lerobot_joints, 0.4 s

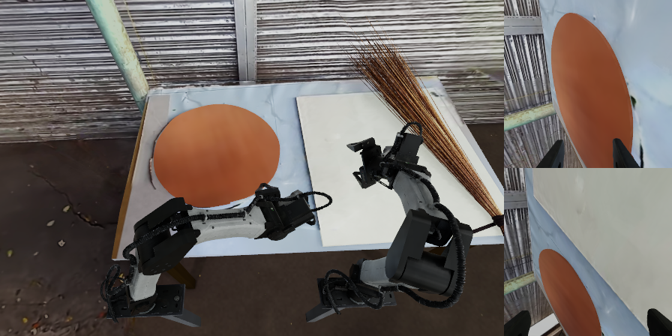R joints -21 80 50 -21 -33 56, 362 -339 136, 68 32 -65, -59 -27 -76, 94. L joints -70 115 79 -32 -57 25, 280 -51 102, 86 11 -50, -50 -7 -86, 40. Camera -123 -6 874, 54 -1 -84, -4 -100 -1
{"right_j1.pos": -20.9, "right_j2.pos": 80.4, "right_j3.pos": 50.4, "right_j4.pos": -21.2, "right_j5.pos": -33.3, "right_j6.pos": 56.2, "right_grip.pos": 100, "left_j1.pos": -70.0, "left_j2.pos": 115.1, "left_j3.pos": 78.9, "left_j4.pos": -32.3, "left_j5.pos": -57.4, "left_j6.pos": 24.6, "left_grip.pos": 42}

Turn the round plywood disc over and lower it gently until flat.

{"right_j1.pos": -20.9, "right_j2.pos": 80.4, "right_j3.pos": 50.4, "right_j4.pos": -21.2, "right_j5.pos": -33.3, "right_j6.pos": 56.2, "right_grip.pos": 100, "left_j1.pos": -70.3, "left_j2.pos": 114.9, "left_j3.pos": 79.5, "left_j4.pos": -33.5, "left_j5.pos": -57.1, "left_j6.pos": 25.8, "left_grip.pos": 42}
